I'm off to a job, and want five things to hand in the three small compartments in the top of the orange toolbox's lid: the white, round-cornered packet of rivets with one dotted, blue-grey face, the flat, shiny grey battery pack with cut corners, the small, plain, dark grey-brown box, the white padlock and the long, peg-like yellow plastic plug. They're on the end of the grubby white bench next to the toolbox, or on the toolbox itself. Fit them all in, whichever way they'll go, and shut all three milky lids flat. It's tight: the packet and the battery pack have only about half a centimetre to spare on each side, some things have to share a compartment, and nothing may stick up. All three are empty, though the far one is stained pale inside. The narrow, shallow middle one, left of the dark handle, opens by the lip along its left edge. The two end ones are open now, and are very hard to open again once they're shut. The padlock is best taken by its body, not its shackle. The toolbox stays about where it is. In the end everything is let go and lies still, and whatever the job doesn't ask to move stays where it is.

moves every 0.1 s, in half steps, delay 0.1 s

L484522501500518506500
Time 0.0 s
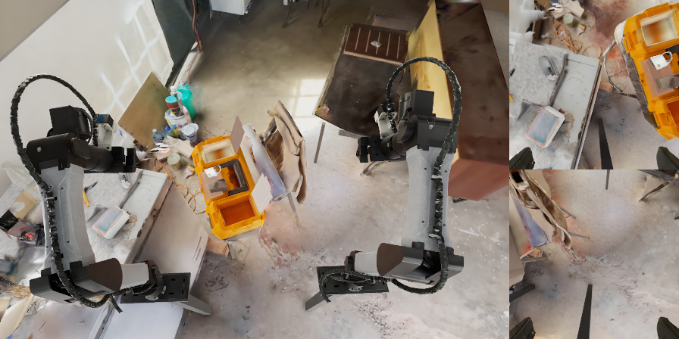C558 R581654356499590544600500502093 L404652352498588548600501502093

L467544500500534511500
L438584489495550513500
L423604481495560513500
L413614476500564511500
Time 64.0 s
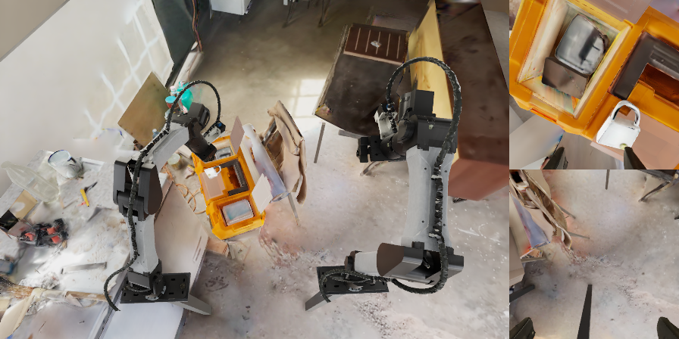C558 R581654356499590544600500502093 L451707392515597520565505424045

L516512455501574477500
L514518468502554482500
L513510485502532485500
L514500495502518487500
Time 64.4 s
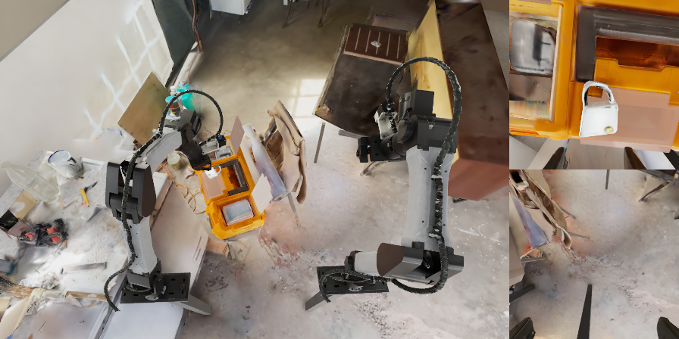C558 R581654356499590544600500502093 L451711385526596511540500408045

L514492501503510489500
L511492500502506490500
L511492500502502490500
L510494499500502492500
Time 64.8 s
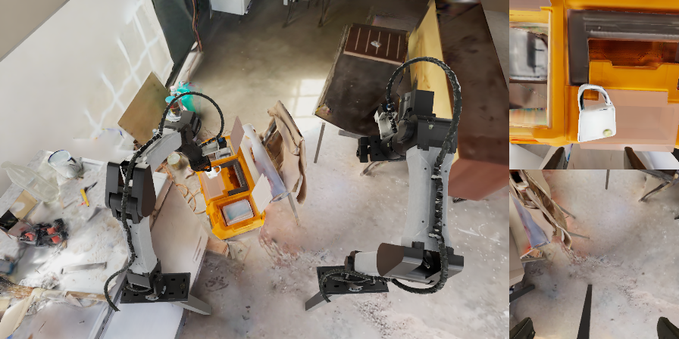C558 R581654356499590544600500502093 L451711386528595512536501407045

L507494499499500493500
L504496499
hold
hold
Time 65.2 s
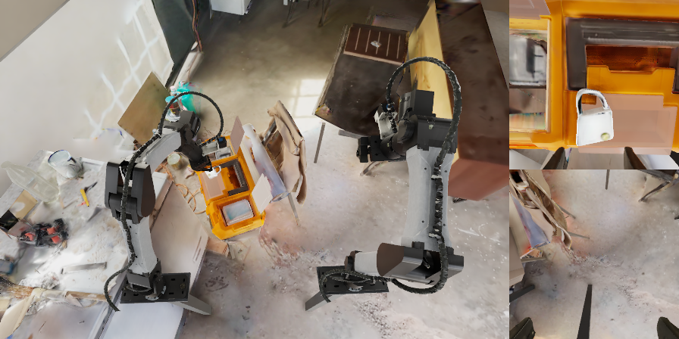C558 R581654356499590544600500502093 L452710386531595511536500407045

hold
hold
hold
L501520504503500500517
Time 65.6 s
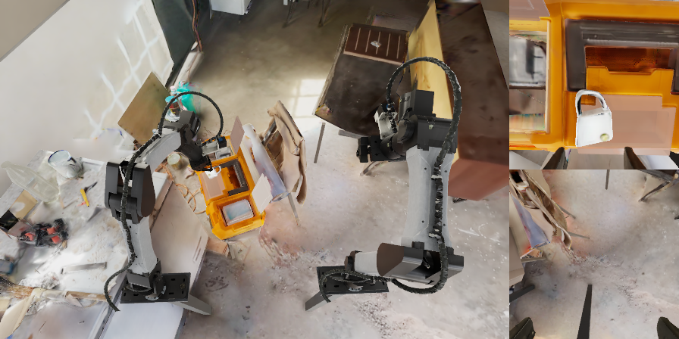C558 R581654356499590544600500502093 L452710386531594511536499407045

L502540509504500499517
L501562507504500499510
L501572504
L500570503500500500500
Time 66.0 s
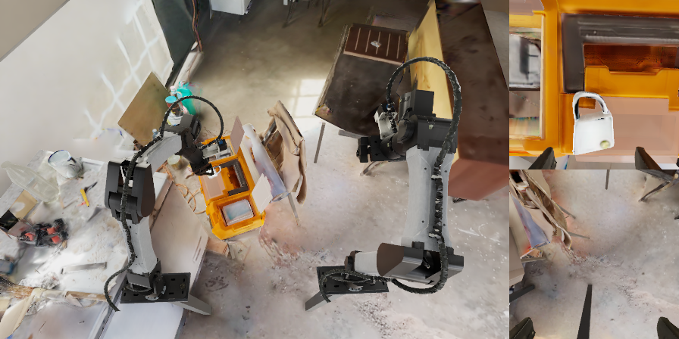C558 R581654356499590544600500502093 L452716385531594513536500407061

L500566503
L501552504
L500546500
L499540499494500503500
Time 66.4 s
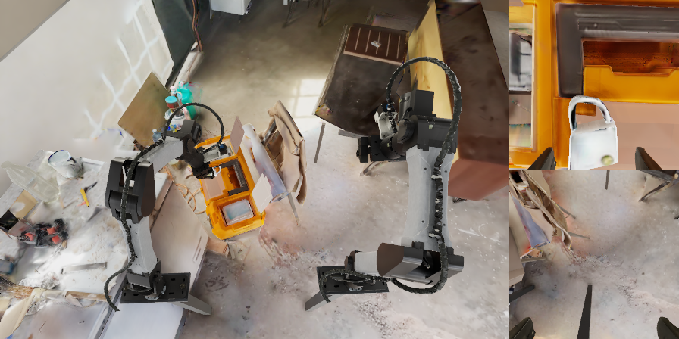C558 R581654356499590544600500502093 L452719386532594515536502407061

L499536499493500501500
L499536496491500502500
L499536496491500502500
L497530497494500503500
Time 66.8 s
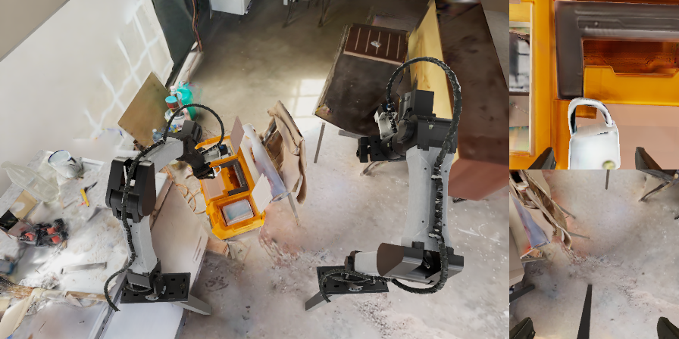C558 R581654356499590544600500502093 L452722385531594513536500407061

L500514500
hold
hold
hold
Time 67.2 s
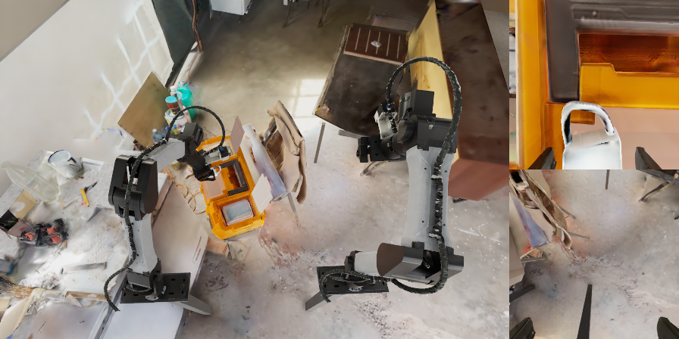C558 R581654356499590544600500502093 L452724385531594512536500407061

hold
L499500499499500501460
L499500499499500501460
L499500499499500501460
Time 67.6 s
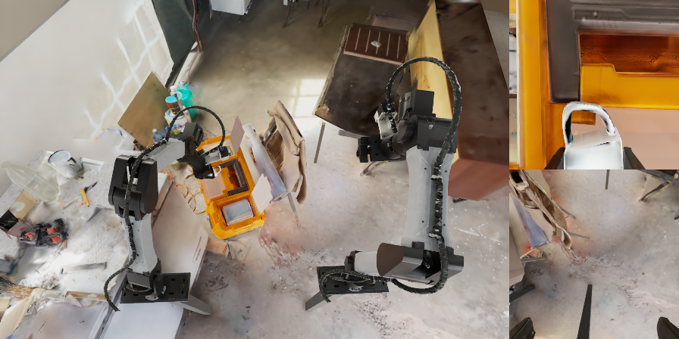C558 R581654356499590544600500502093 L452724385531594512536500407042

L499500499499500501460
L499500499499500501460
L499500499500500500460
L500470506507500499490
L501438510514500498490
L502414517516490496490
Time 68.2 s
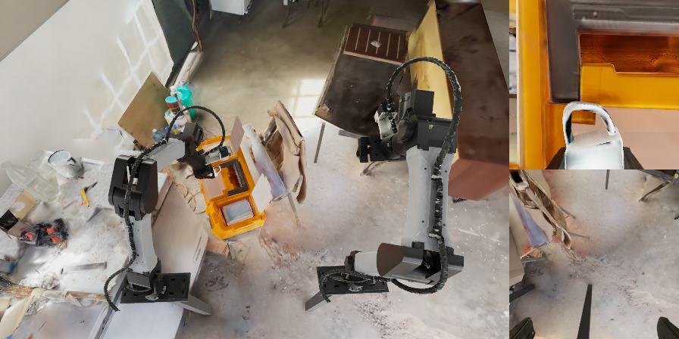C558 R581654356499590544600500502093 L452724385531594512536500407042

L503392524519482497490
L513390556516450494490
L522402580512420492490
L530430598509396486490
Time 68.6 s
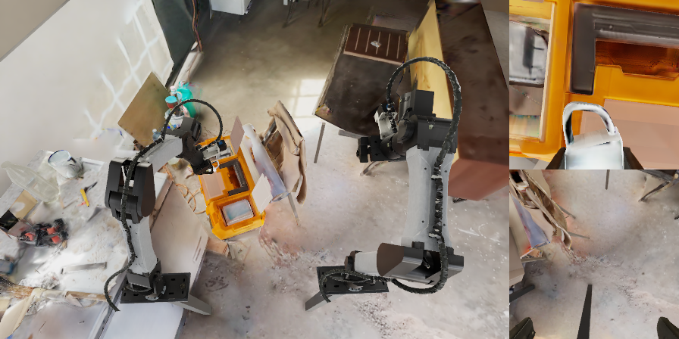C558 R581654356499590544600500502093 L452713390528594520552503415042

L537462599504384480490
L537500599501380475490
L534516605503376470490
L531516605508380468490
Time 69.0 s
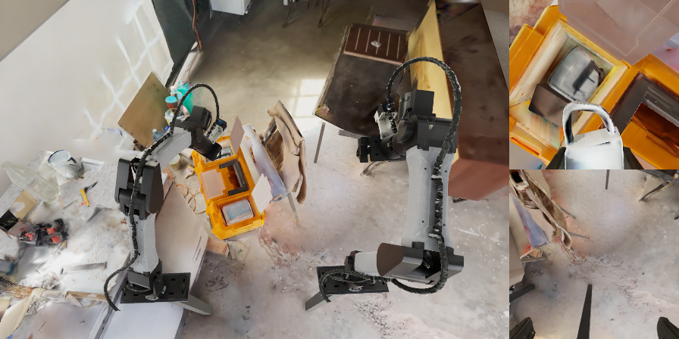C558 R581654356499590544600500502093 L458714402520593530588496453042

L532508606517386465490
L527504586520412471490
L520504566519434477490
L513490550518460484490
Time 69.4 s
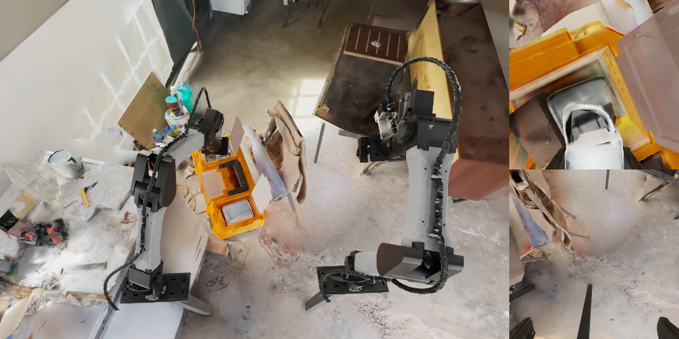C558 R581654356499590544600500502093 L462722410514592538599486496042

L508478541517474489490
L507470537519486494490
L506470533517490495490
L507470531517494498490
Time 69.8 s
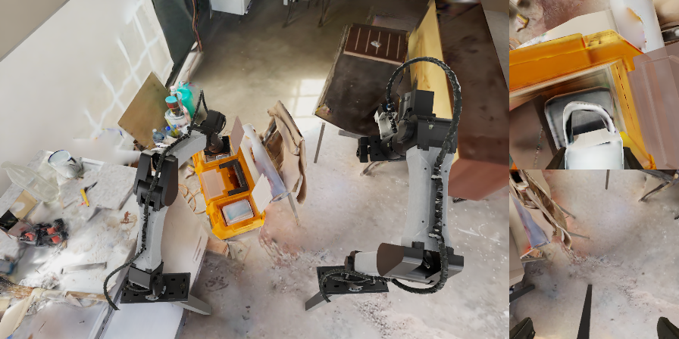C558 R581654356499590544600500502093 L462723412513591540599484505042

L507472529516496496490
L507474526514498498490
L506478519511498498490
L505480512507500499490
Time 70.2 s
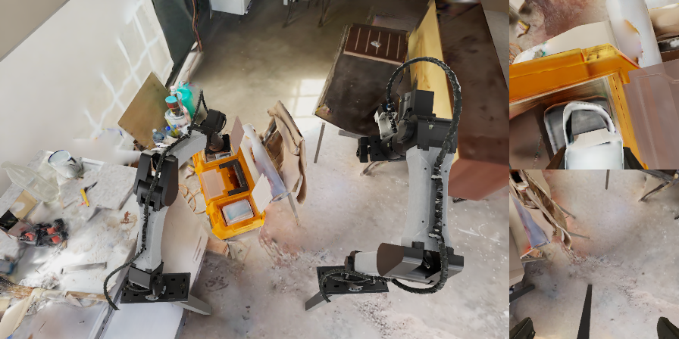C558 R581654356499590544600500502093 L463722414513589544598483506042

L504484507
L501486504
L500490503
L499494499
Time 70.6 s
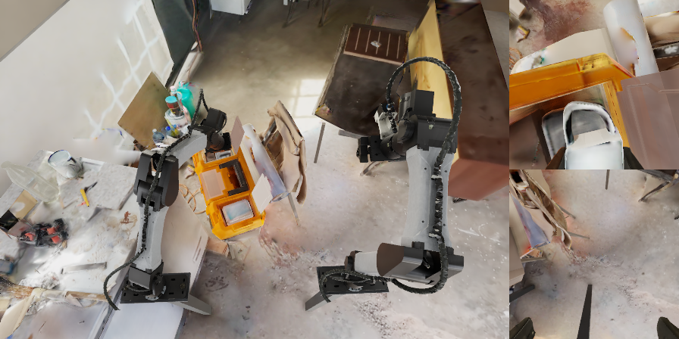C558 R581654356499590544600500502093 L463720416513588546598482506042

L499494499
L499496499
L499496499
L499494499
L499494499
L500496497
L500496497
L500496497
L499496499
L501496499
L502508496
L506518495496502501490
L503518494
L503528494
L502534493494500503490
L502540493494500503490
L502540493494500503490
L500546492491500502490
L499552490490500504490
L499556490490500504490
L499562487488500505490
L499562487488500505490
L499562487490500504490
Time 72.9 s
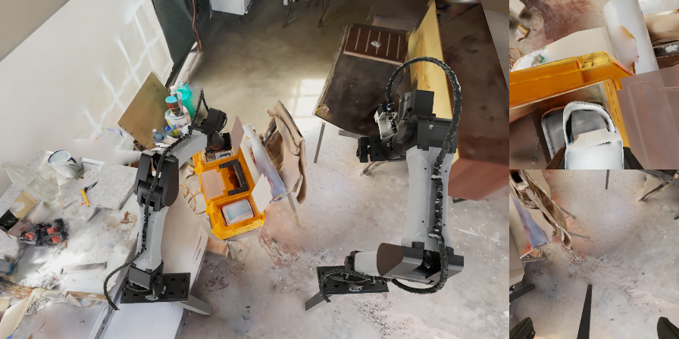C558 R581654356499590544600500502093 L463721415513588545598482506042

L499558490490500504490
L498558489490500504490
L498558489490500504490
L498558489490500504490
L499552490490500504490
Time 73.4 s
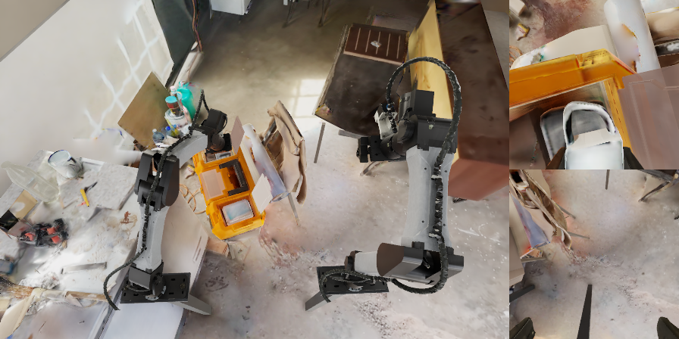C558 R581654356499590544600500502093 L463724415513589544598483506042

L498534491494500503490
L499514496
hold
L500494503
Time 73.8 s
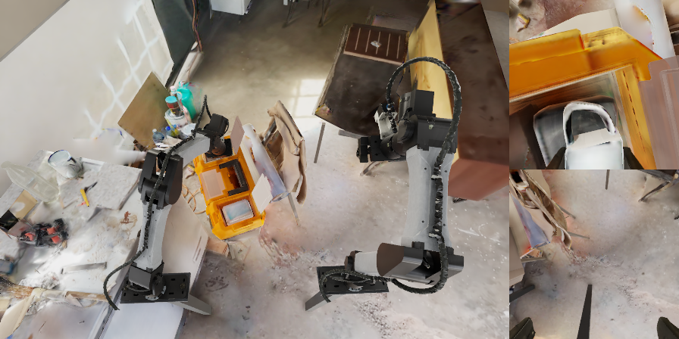C558 R581654356499590544600500502093 L463729413512591541599485506042

L501494501
L500496500
L500496500
L499496499
L497496500
L500496500
L499496499
L499496499
L499496499500500500514
L499496499500500500507
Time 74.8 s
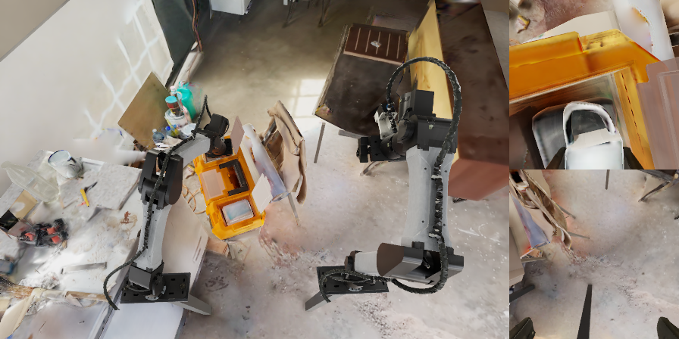C558 R581654356499590544600500502093 L463729414512590541599484506042

L499496499500500500506
L499496499
L500494500
L500494500
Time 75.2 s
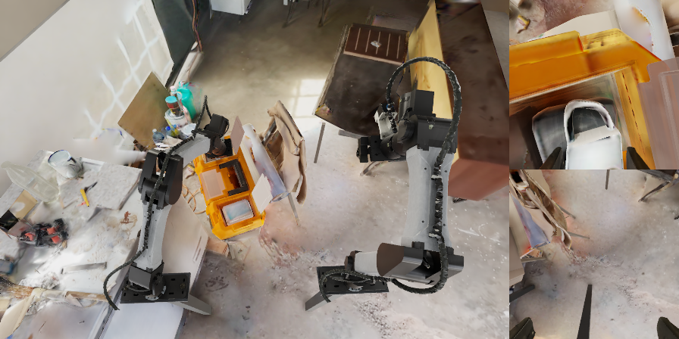C558 R581654356499590544600500502093 L463729414512590541599484506048

L500494500
L501466504504500499500
L504438510510500496500
L504418513513500493500
L502412514514500495500
L477430502510496499500
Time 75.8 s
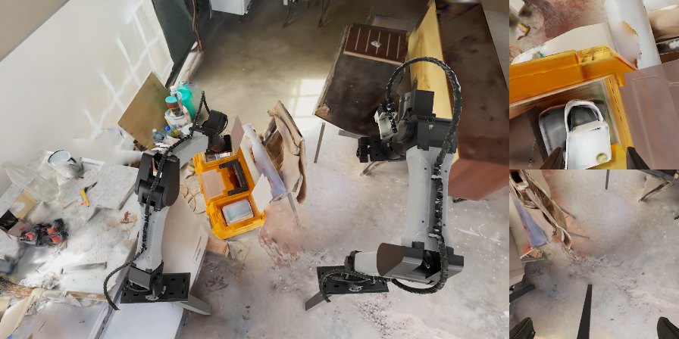C558 R581654356499590544600500502093 L464719415514587547598482505048

L452448489504492502500
L406466469498488507500
L366480455495482510500
L340492446494480511500
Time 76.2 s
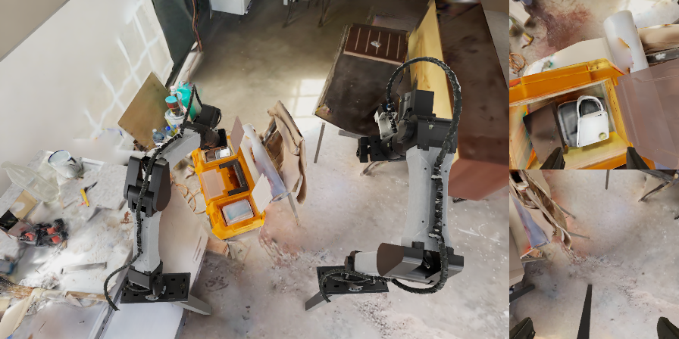C558 R581654356499590544600500502093 L454710411511586549598483509048

L335494445494482511500
L344494448498486510500
L351494450498488510500
L354498450497490508500
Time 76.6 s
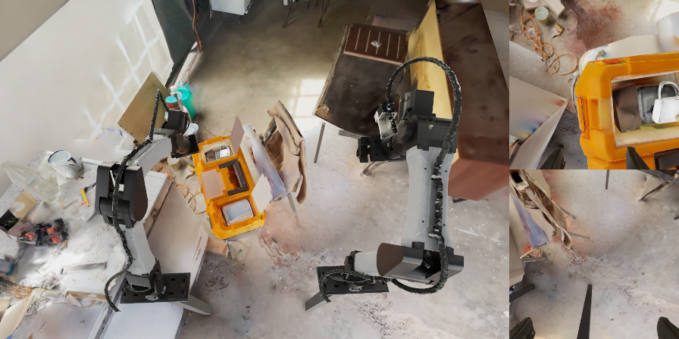C558 R581654356499590544600500502093 L427708400500588547597488522048

L355500451498490507500
L356504447497492506500
L358506443496492504500
L361504446496494504500
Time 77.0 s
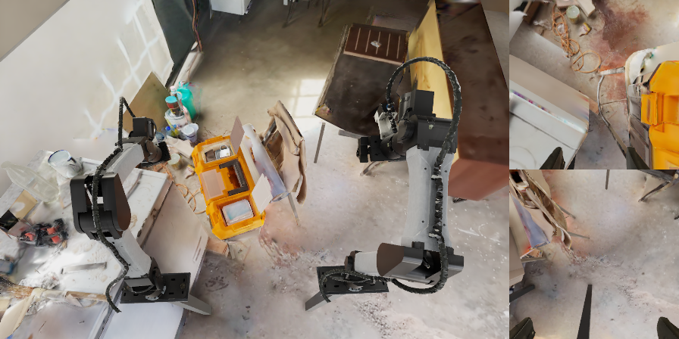C558 R581654356499590544600500502093 L400707391490589545594493533048

L364506446496494504500
L364510443494494503500
L364514440493496501500
L364516440492494500500
